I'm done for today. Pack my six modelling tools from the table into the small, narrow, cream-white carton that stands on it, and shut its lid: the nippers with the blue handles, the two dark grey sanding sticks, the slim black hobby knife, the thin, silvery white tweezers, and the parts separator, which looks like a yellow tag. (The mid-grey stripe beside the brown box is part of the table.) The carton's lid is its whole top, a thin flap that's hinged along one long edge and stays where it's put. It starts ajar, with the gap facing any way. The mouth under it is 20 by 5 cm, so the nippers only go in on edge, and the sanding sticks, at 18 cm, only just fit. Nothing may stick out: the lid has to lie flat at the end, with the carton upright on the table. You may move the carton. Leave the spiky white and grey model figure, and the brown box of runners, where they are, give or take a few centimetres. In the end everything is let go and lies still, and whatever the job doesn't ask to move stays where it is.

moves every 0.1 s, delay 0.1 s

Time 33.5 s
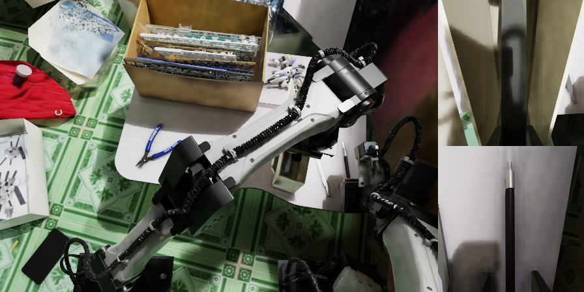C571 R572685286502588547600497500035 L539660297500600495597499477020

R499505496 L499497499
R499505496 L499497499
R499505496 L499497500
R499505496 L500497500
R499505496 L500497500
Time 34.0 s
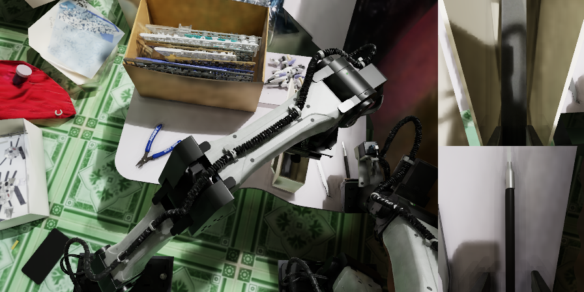C571 R572685286502588547600497500035 L538660297499600494597500477020

R499505496 L500497500
R499505496 L500497500
R499505496 L500497500
R499505496 L500497500
R499505496 L500498500
R499505496 L500498500
R499505496 L500498500
R499505496 L501497501
R499505496 L501496501
R499505496 L501496501
R499505496498500500465 L501496501501500499514
R499505496498500500465 L501497501501500499509
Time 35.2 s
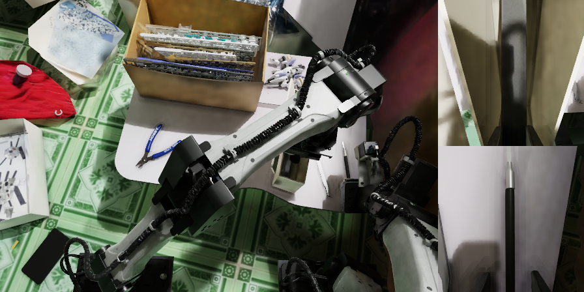C571 R572685286502588547600497500025 L538660297498600494597500477021

R498505495498500500485 L501498501501500500506
R499505495498500500494
R499505495498500500494
R499505495498500500494
R500505495
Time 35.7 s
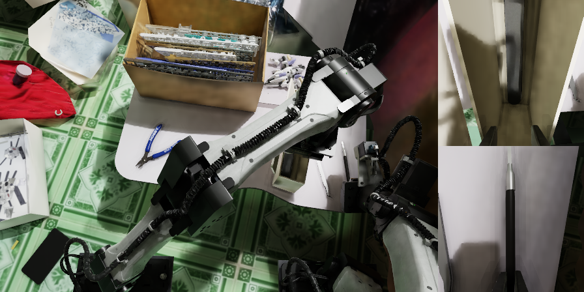C571 R572685286502588547600498500007 L538660297499600494597500477029

R500505495 L502500503502499500500
R500505495 L503500505503499499500
R500505495 L504498506506498499500
R500505495 L505496508510497498500
R500505495 L503485501518497496500
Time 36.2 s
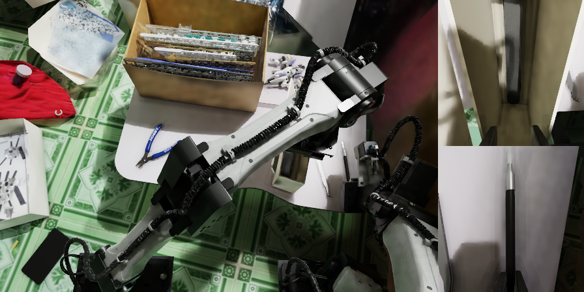C571 R572685286502588547600498500007 L538659297500600495597499477029

R500505495 L502476495525497493500
R498502491495502501494 L500457486527501494500
R497500486493504502494 L500443485526504495500
R494486488492505503494 L497437496522505493500
R490471492492507503494 L489438505518505493500
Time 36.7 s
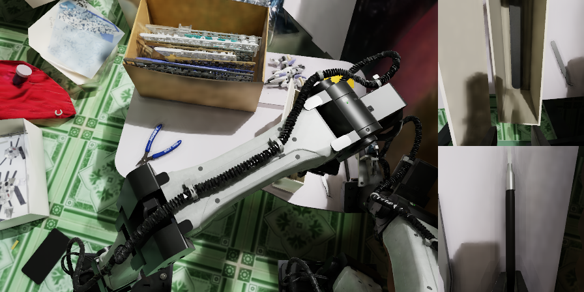C571 R572685286502588547600498500007 L536645290505598517596499473029

R483452499491509504494 L468454514514505493500
R477438508493510505494 L450467519512504493500
R472433511493513506494 L432495523510503496500
R470435507490515507494 L433514528510503496500
R466441504487516508494 L442535528510505496500
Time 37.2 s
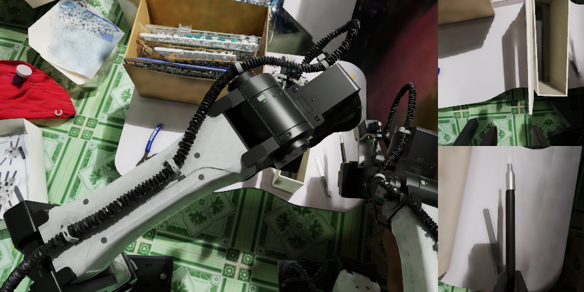C571 R563666290498591541600504495007 L514631291512596527596497471029

R465447504484517509494 L450545529510506495500
R460457503481516509494 L456549530510507494500
R457464503479516509494 L460548532511508492500
R459476502478514507494 L461546537511508493500
R463484501478513505494 L460546541512509493500
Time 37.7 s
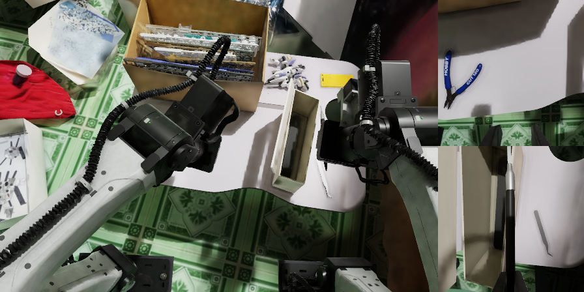C571 R546647298491596525598514483007 L484651297509595530596499472029

R474491501484509503494 L459543547511510494500
R483493503491505501494 L458541549510512495500
R491492500496503501494 L464534548509513495500
R495491498 L468536543506514496500
R496491497 L478531529503510497500
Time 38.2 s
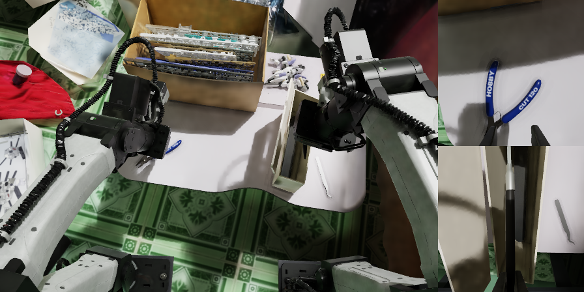C571 R538647301490599511596513474007 L460667309512594532596497471029

R496491497 L484526519501506498500
R496491498 L496516512502505498500
R496491498 L502512509502504498500
R497493498 L504509508503503498500
R498496497 L504509508503502498500
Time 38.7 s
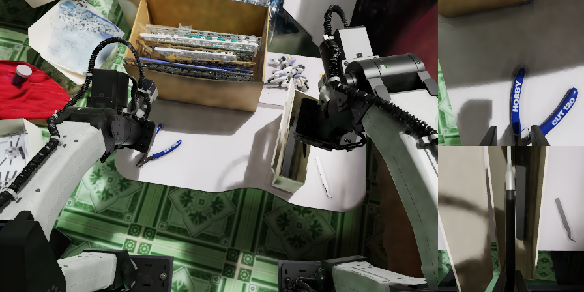C571 R538645301490599511596513474007 L454673313514595530594497467029

R499499498 L504509508502502498500
L504509507502502498500
L504508506502501498500
L502505505
L501502505
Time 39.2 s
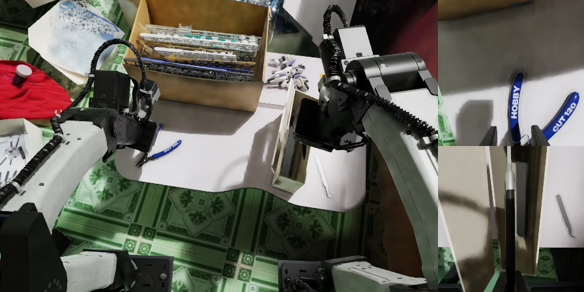C571 R538644300489599510595513473007 L454675314515594530594496466029

L501500504
hold
hold
hold
L499501498
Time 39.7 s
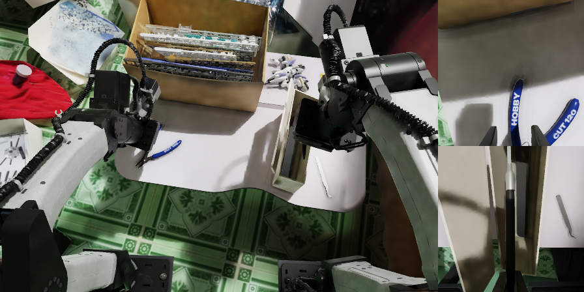C571 R537644300489599510595513473007 L455675315516593532594496466029

L499501498
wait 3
R498501503502501500494
R497502505503502500494
R495507505
R495512504502501501494
R497519503501499501494
R499523501
R500525502500499501494
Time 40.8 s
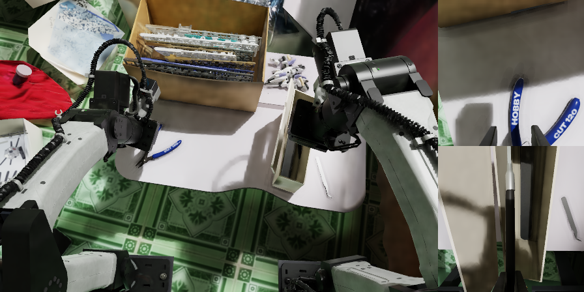C571 R536647301489599511595514473007 L455675315516593532594496466029

R500525503500499501494
R500525503499499501494
R501526503
R501527503499498501494
R502527502
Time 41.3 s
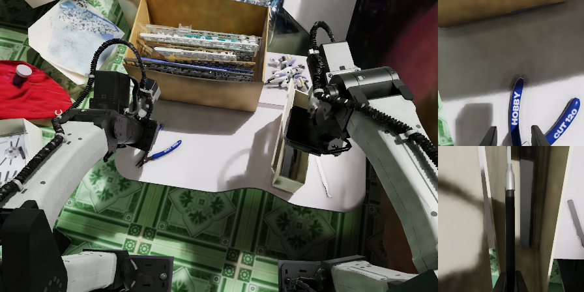C571 R535655301488599509595514473007 L455675315516593532594496466029

R502526502499498501494
R502525502
R503524501499499500494
R504523500
R505520496498500499494
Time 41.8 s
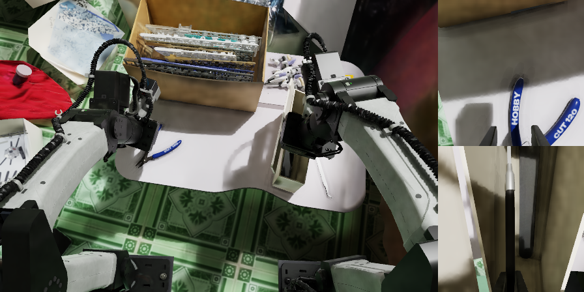C571 R535662301487599507595514474007 L455675315516593532594496466029

R505517494497500499494
R505512494
R505510495
R505509496
R505508496
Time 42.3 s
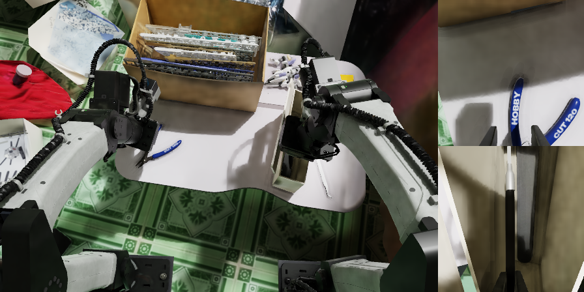C571 R535665301488599505595513473007 L455675315516593532594495466029

R505508496
R505508496
R505507497
R504504499
R502502500
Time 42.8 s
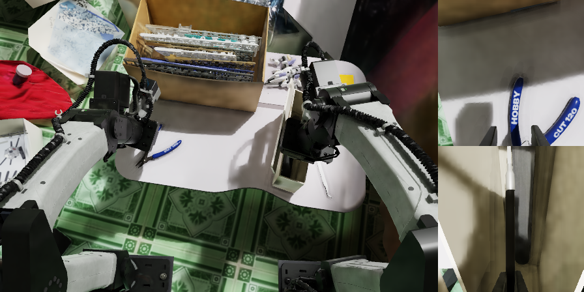C571 R536667300488599504595513473007 L455675315516594531594495466029

hold
hold
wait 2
R500500499500500500514
R500499498499500500508
R501499497499500500506
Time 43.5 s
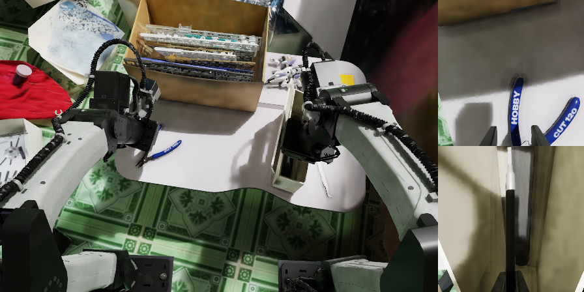C571 R536667300488599504596513473013 L455675315516594531594495466029

R501498496498500499500
R502493494
R502488492497501499500
R503479491498500498500
R503469493
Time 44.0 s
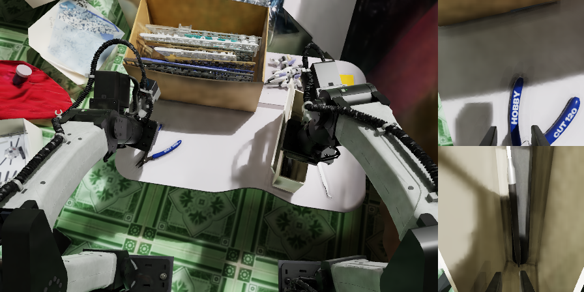C571 R536667299488599503596512473015 L455675315516594531594495466029

R504461498505497498500
R505457501509495498500
R517460499517492498500
R528464499523489498500
R540478490529486496500
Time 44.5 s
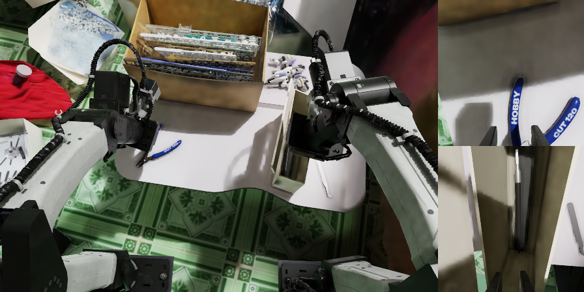C571 R538657299487599511597515479015 L455675315516594531594495466029

R544493484532482493500
R537515485534478491500
R528527494537475489500
R517536502537474488500
R511535509537475487500
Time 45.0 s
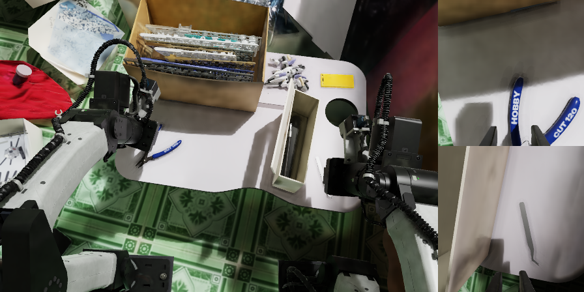C571 R555665287490592539599511498015 L455675315516594531594495466029

R509522513530482489500
R509511513523489491500
R506495518518493494500
R503489517514495496500
R501486516511496498500
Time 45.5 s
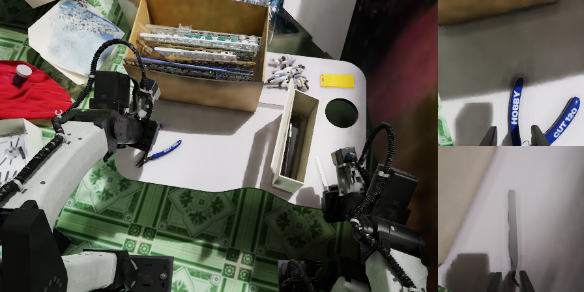C571 R558679284492583555599501514015 L455675315516594531594495466029

R500487514510497499500
R500488512508498499500
R499489511508498500500
R499491508506498500500
R499493506504499500500
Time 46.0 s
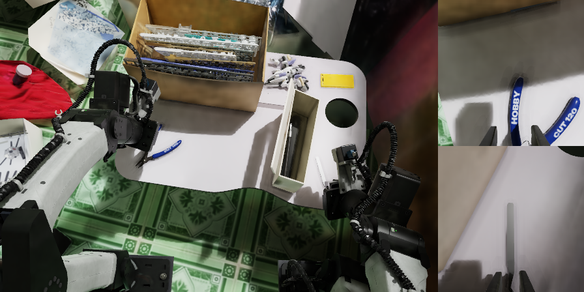C571 R558677286492579560599498516015 L455675315516594531594495466029

R500496503
R500498501
hold
hold
hold
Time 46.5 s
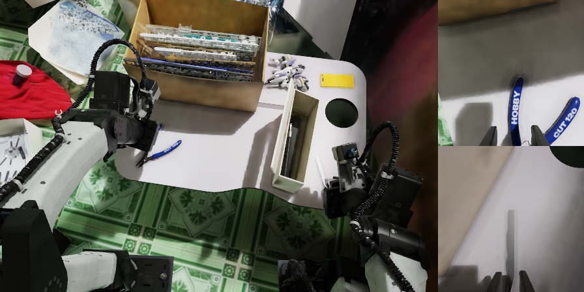C571 R558676287491578562599498517015 L455675315516594531594495466029

hold
R502501503502501499520
R504502506504503499520
R503510505503502499512
R501519501
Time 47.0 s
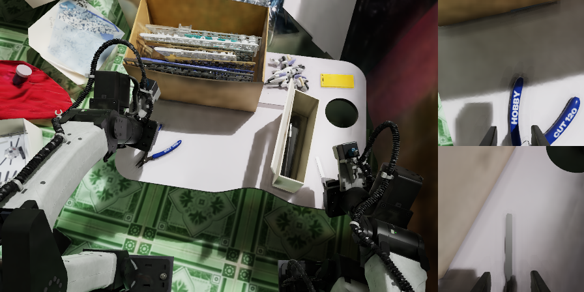C571 R559676288492576564599496517035 L455675315516594531594495466029

R500521499
R500518500
R501516500
R500515499499501500500
R499514496497501500500
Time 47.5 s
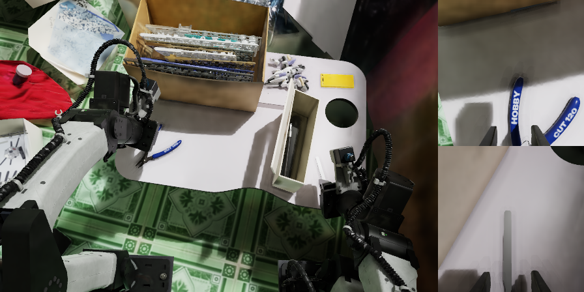C571 R559681289492575566599496516035 L455675315516594531594495466029

R499513494496501501500
R499511494496501501500
R499509494497501500500
R499508495
R500507495
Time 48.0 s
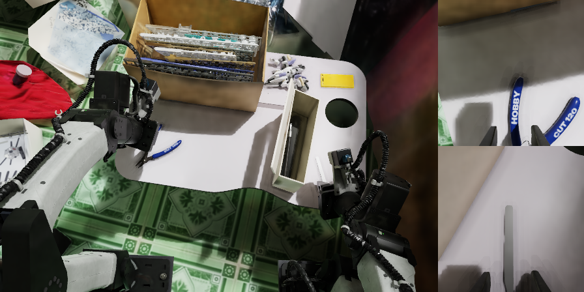C571 R558683288492576565599497516035 L455675315516594531594495466029

R500508495497501500500
R500507496497501500500
R500506497
R501504498
R501503498
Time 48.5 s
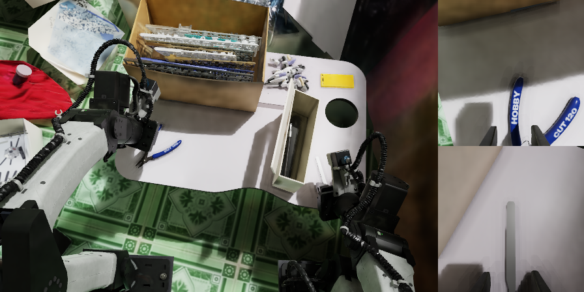C571 R558684287492576564599497516035 L455675315516594531594495466029

R501502498
R501502498
R501502498
R500502498
R500502498
R500502498
